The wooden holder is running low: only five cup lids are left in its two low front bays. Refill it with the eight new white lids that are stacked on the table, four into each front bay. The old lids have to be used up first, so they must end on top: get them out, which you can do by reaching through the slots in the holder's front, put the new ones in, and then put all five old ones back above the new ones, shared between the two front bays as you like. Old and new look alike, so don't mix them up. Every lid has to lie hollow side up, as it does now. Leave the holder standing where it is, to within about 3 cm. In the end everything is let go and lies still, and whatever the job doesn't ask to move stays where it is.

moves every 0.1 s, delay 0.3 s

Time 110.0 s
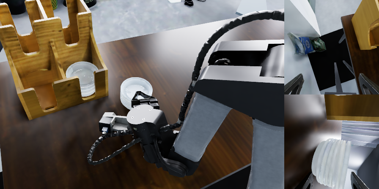C548 R509629356482530594492405529062 L393562320488587547598502521093

R499498501500500501494
R499498501500500501494
R499498501500500501494
R499498501500500501494
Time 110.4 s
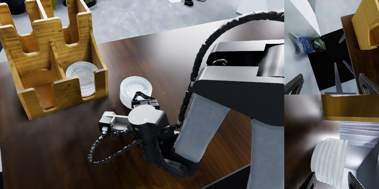C548 R509628356482528594492404527053 L393562320488587547598502521093

R499498501500500501494
R499498501500500501494
R499498501500500501494
R499498501500500501494
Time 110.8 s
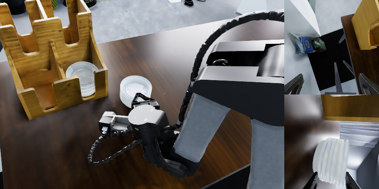C548 R509628356482528594492404527046 L393562320488587547598502521093

R499498501500500501494
R499498501500500501494
R498498501500500501494
R498498501500500502494
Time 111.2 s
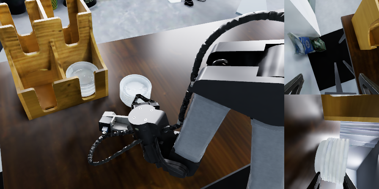C548 R509628356482528594492404527037 L393562320488587547598502521093

R499498501500500502495
R499498501500500502507
R499493501
R498487501
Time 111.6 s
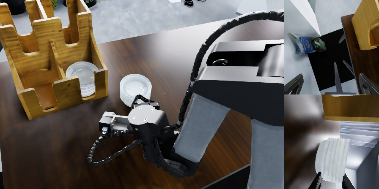C548 R509628356482529594492404527034 L393562320488587547598502521093

R499472498501499502500
R500460495501498502500
R498450489501496501500
R497450483499495498500
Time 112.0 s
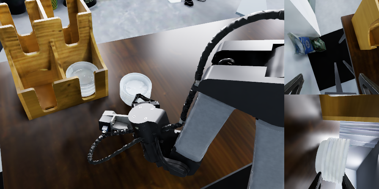C548 R509626356482528594492404527034 L393562320488587547598502521093

R486458477498493495500
R477464474498493494500
R470476474498493494500
R470485476498494494500
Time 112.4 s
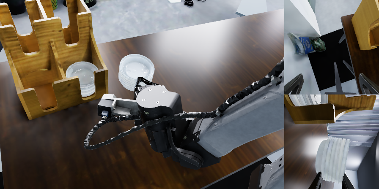C548 R508606353476523594499403523034 L393562320488587547598502521093

R471488479499496496500
R480491486500498497500
R476492486500498499500
R472494486501498499500
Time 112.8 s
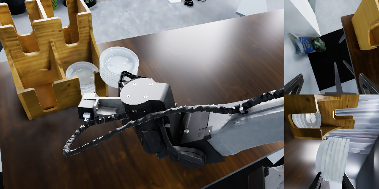C548 R497596345467524591494403523034 L393562320488587547598502521093

R463492482501496500500
R471492486501497501500
R471494488501498501500
R467497488501498501500
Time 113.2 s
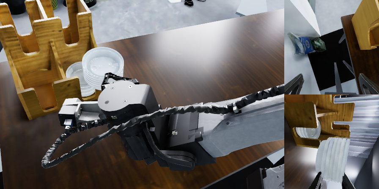C548 R490594340464524590491403522034 L393562320488587547598502521093

R461499486501497501500
R457500489501497502500
R456500495501497502500
R464499499501498503500
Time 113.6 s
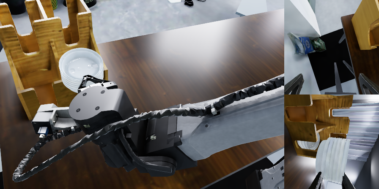C548 R478592335459523588489403521034 L393562320488587547598502521093

R465500508501498503500
R465500517501498503500
R470500515501497503500
R475500522500498502500
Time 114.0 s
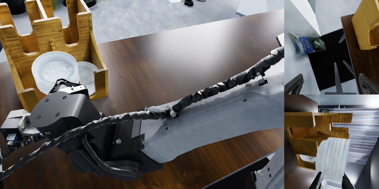C548 R466593333457523587489403520034 L393562320488587547598502521093

R479501526
R481499522
R482502522
R483503518501497501500
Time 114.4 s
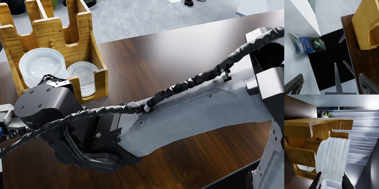C548 R459594338456523587489403520034 L393562320488587547598502521093

R483502517501497501500
R485501517501498502500
R486500515
R486499513501498502500
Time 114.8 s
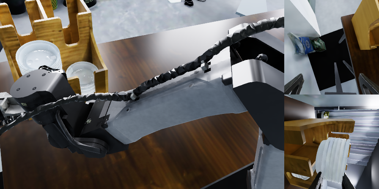C548 R455595344456523587489403520034 L393562320488587547598502521093

R488499511
R489500511
R490500511
R490501512
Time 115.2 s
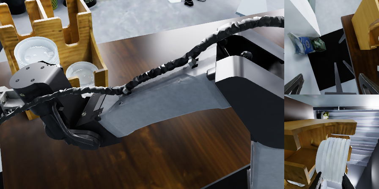C548 R453596348456523587489403520034 L393562320488587547598502521093

R490501510
R490501509
R492500506
R493500505
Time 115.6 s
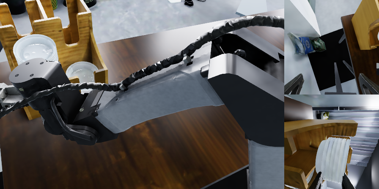C548 R452596350456523587489403520034 L393562320488587547598502521093

R494499505
R494499505
R494499505
R494499505
